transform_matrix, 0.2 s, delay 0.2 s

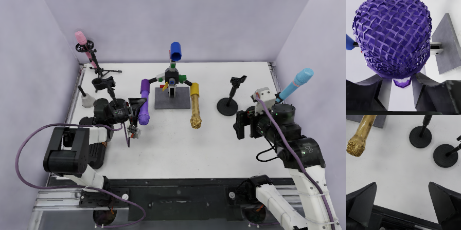R 206 -250 282, 79 24 -56, 29 -96 0, 90. L 363 141 182, 32 -94 -9, -9 6 -99, 33. Camera -157 12 948, 51 1 -86, -1 -100 -1
right matrix: 0.539 0.289 0.791 0.206 0.160 -0.957 0.241 -0.250 0.827 -0.003 -0.562 0.282; gripper: 0.090
left matrix: -0.943 -0.086 0.321 0.363 -0.327 0.064 -0.943 0.141 0.061 -0.994 -0.089 0.182; gripper: 0.033

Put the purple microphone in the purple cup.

right matrix: 0.540 0.289 0.791 0.206 0.160 -0.957 0.240 -0.250 0.826 -0.004 -0.563 0.282
left matrix: -0.938 -0.062 0.340 0.361 -0.344 0.065 -0.937 0.132 0.036 -0.996 -0.082 0.167; gripper: 0.000
